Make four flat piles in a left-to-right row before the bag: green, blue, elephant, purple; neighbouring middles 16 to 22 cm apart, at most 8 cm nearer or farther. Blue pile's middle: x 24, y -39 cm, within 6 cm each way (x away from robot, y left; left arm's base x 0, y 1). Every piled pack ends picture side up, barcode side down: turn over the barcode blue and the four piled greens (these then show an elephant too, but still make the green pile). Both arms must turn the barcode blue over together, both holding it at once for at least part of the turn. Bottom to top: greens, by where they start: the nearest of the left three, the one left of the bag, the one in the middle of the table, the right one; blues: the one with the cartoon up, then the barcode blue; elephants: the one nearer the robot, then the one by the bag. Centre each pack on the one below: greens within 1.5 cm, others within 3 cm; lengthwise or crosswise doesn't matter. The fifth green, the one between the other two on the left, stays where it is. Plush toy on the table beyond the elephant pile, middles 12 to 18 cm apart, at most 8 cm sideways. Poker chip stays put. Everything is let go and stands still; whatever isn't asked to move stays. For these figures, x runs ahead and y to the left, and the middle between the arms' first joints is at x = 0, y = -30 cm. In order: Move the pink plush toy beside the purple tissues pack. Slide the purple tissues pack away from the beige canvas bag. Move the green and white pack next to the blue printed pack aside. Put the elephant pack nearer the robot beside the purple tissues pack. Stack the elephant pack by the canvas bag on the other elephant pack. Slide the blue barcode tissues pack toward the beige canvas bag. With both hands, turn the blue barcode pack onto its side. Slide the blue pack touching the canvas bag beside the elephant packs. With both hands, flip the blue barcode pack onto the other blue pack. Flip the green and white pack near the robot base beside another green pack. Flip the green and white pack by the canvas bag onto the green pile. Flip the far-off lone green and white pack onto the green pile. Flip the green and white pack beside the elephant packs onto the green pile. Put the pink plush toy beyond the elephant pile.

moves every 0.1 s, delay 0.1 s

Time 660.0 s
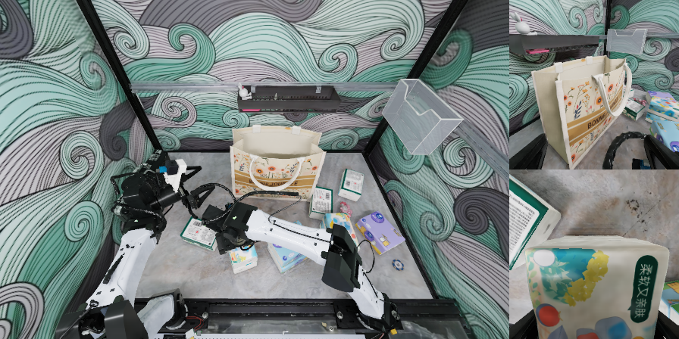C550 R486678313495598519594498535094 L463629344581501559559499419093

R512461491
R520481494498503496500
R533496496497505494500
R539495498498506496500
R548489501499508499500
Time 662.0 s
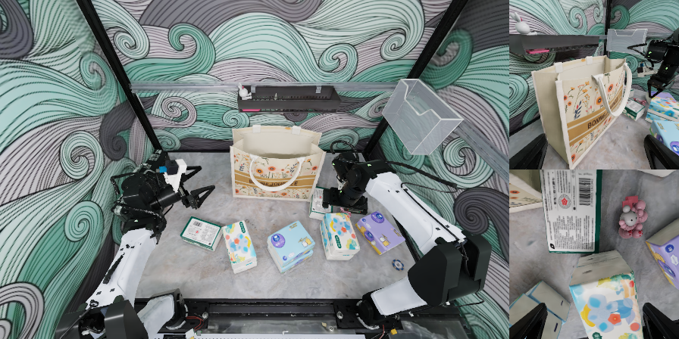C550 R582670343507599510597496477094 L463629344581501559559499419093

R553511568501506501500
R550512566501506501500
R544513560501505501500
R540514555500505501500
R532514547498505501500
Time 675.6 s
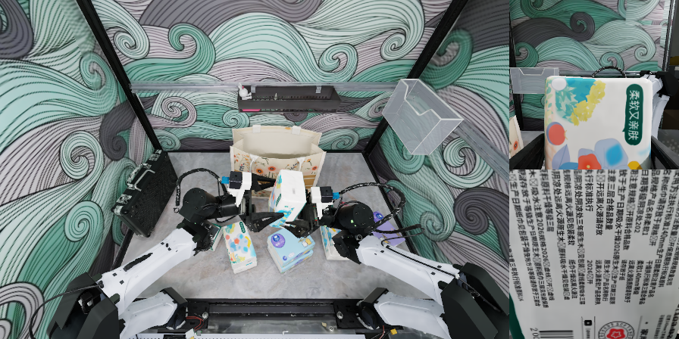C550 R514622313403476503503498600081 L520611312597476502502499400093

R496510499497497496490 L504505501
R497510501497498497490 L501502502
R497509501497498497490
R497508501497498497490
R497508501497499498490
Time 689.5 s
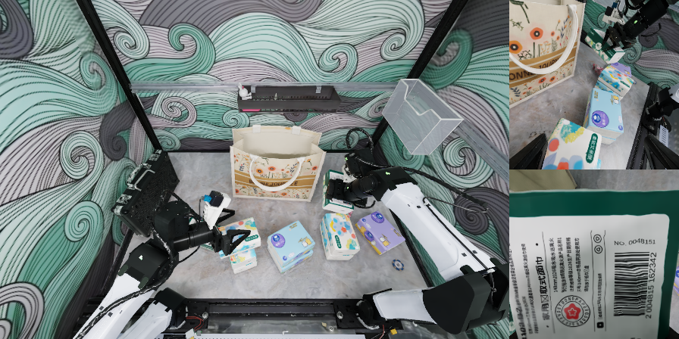C550 R573653341487588546597522485081 L493638312587522544549464420092

R447418461542475538490 L514424499522516457500
R439419464545469539490 L511427496523518463500
R432418465547465540490 L507433493523519468500
R427422467549461539490 L504441489523517475500
R426423467550459539490 L501446485522516480500
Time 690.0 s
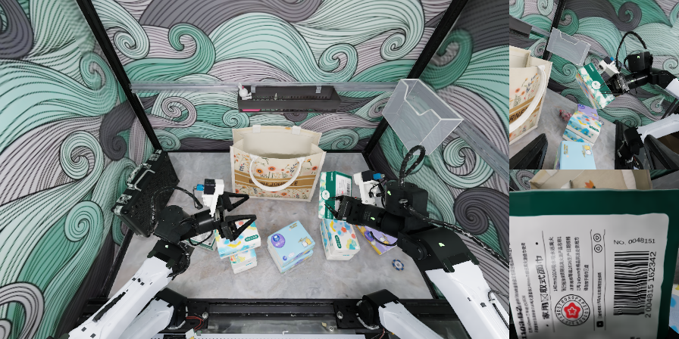C550 R555635325439545565576557531081 L500622316595481526517462409092

R429425468551459536490 L502454484520512485500
R434425468553460535490 L504455484519508488500
R440430469552463532490 L507462488515504491500
R443435468553464531490 L509471491510502494500
R448442468550467528490 L506481496506499496500
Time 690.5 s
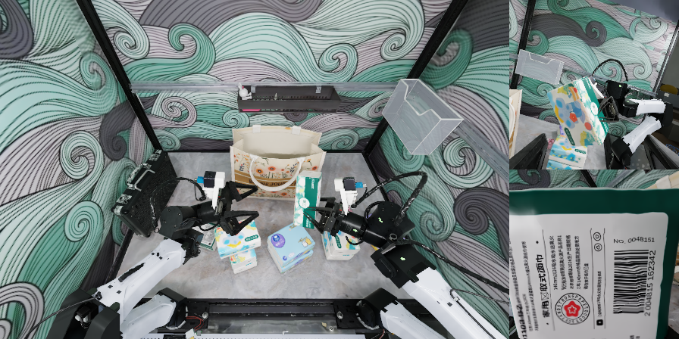C550 R531626321410500543536556575081 L504612312594468509501475403092

R453448467548470526490 L502486501504497496500
R461452468542476522490 L499490504503496497500
R470451467537482520490 L499490505503496497500
R484451470529489517490 L499490505503496497500
R496449475523494514490 L499490505503496497500
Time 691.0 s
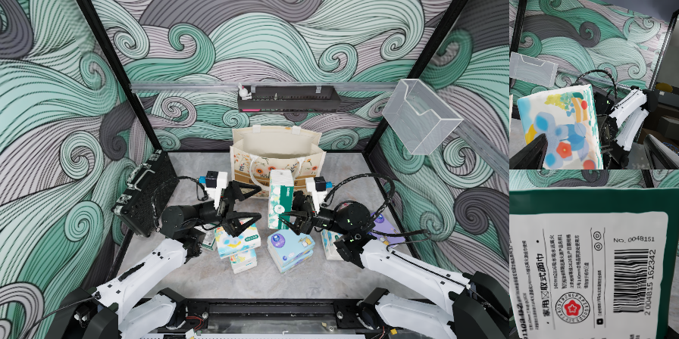C550 R513625317404479515507538592081 L505611311594468508499475403092

R502452481520497512490 L498489504503496497500
R503461486516498509490 L498489504503496497500
R503469487513499507490 L498491503503496497500
R503473488511499506490 L498492503502497497500
R503473489511499506490 L499493503502497497500
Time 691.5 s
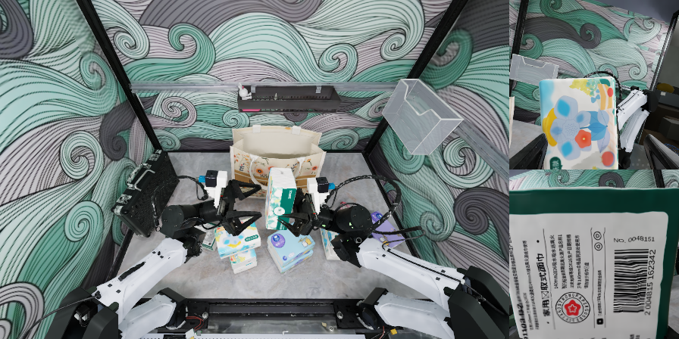C550 R513620316405473512504530595081 L505610312594467508500476403092

R503473489510499506490 L499493502502497498500
R503473489510499506490 L499493502502497498500
R503473489510499506490 L498493502502497498500
R503473489510499506490 L498492502502497497500
R503473489510499506490 L498492502502498497500
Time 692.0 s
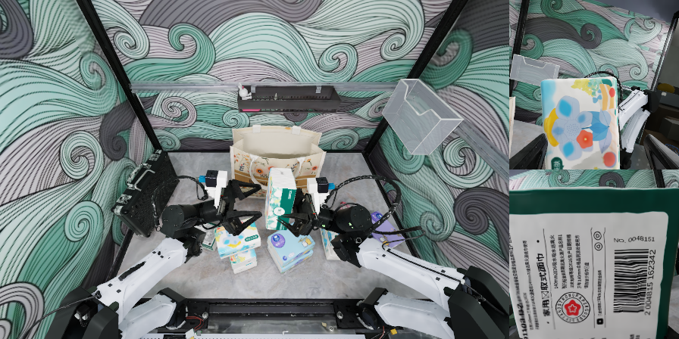C550 R513619315405472512504530595081 L505610312594467509501476403092

R503475490510499506490 L498492502502498497500
R503480492508499505490 L498493501502498498500
R502490495504499503490 L498493501502498498500
R501497498 L498492501502498498500
L498492501502498498500
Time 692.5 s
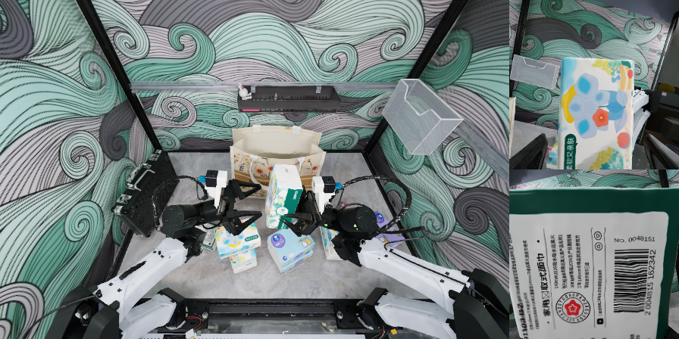C550 R514613313406466509502522598081 L505610312594467509501477403092

L498492501502498498500
L498492501502498498500
L498492501502498498500
L498493501501498498500
L499495501
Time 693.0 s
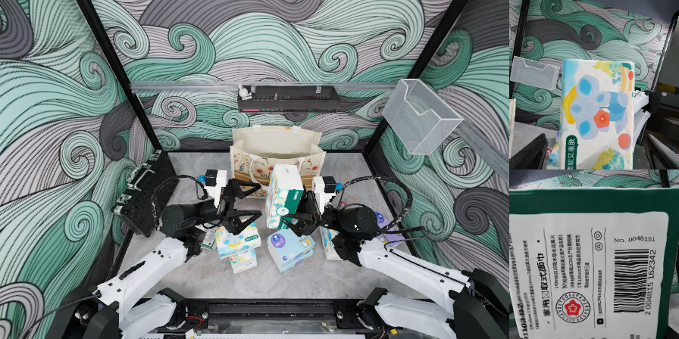C550 R514613313406466509501521598081 L505609312594466509501477403092

L499497500
L499497500
L499498499
L499498499
L499498499
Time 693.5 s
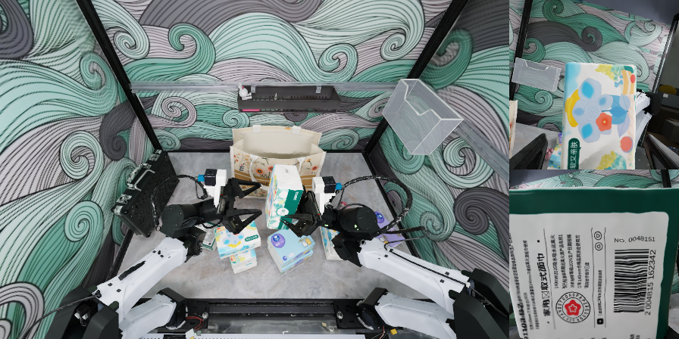C550 R514613313406466508501522598081 L505609313593466510502477403092

L503495499
L508492499502499500500
L514489499
L518487501502498501500
L519491503501498502500
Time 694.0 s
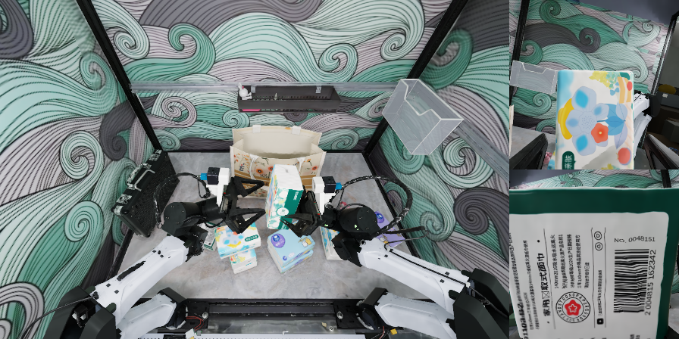C550 R514613313406466508501522598081 L508605311593465508501480402092

L519495505500497502500
L520499507499497502500
L522500508498498502500
R499503500 L524501507498499502500
R498504501 L524500504
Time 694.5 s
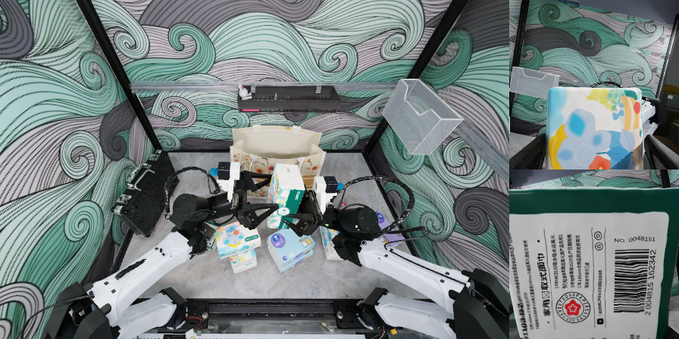C550 R514612313407465508501521598081 L515601313593465510503481402092

R498503501 L517501503
R499503501 L512500502
R499503501 L507502502
R499503500 L505502502
R499503500 L503503501
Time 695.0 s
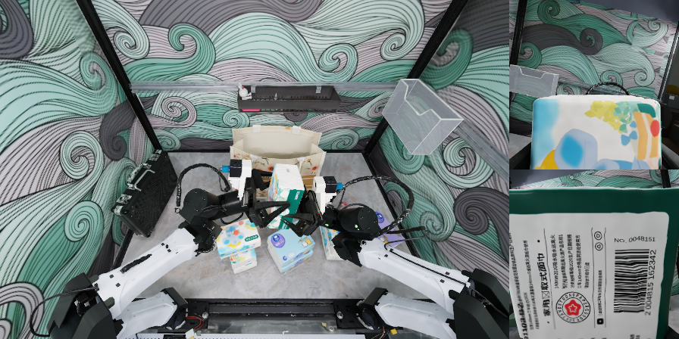C550 R514612313406466508501521598081 L520600313593466511504480402092

R499502500 L503503501
R499502500 L503503501
R499502500 L503503501
R499502500 L503503501
R499502500 L503503501
L502502500
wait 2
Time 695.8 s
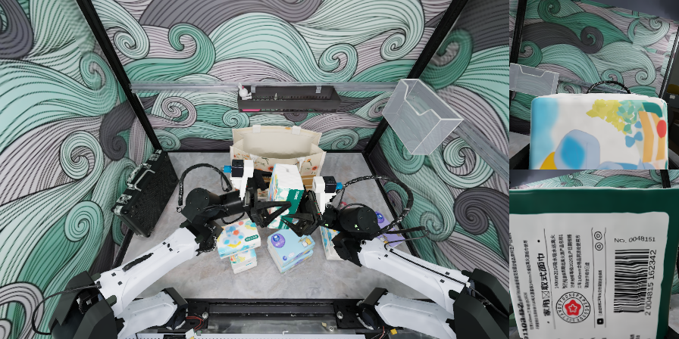C550 R514612313406466508501522598081 L520601314594466511504480402092

hold
hold
hold
L500500500500501500460
L500500500500501500460
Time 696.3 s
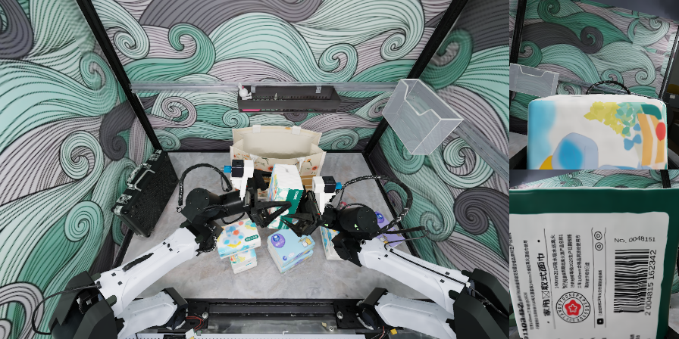C550 R514613313406466508500522598081 L520601314594466511504480402082

L500500499500501500460
L500500499500501500460
L500500499500501500460
L500500499500501500460
hold
